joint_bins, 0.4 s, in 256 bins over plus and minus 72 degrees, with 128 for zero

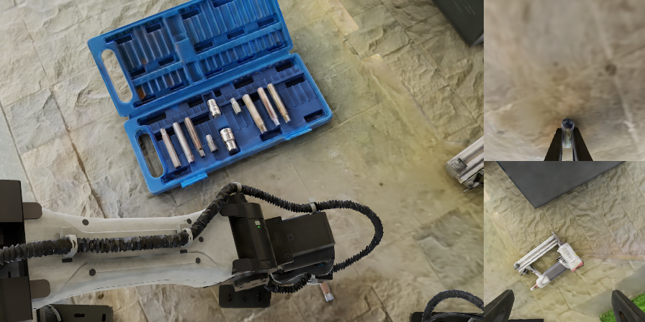R joints -41 90 111 -87 -18 -36, 277 -482 322, 48 -2 -87, -3 -100 1, 94. L joints -74 105 60 -47 0 15, 81 21 15, -1 1 -100, -100 -2 1, 10. Camera -1 -2 716, 35 4 -94, 2 -100 -4

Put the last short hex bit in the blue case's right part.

128 128 128 128 128 128 255 130 119 144 102 128 125 0
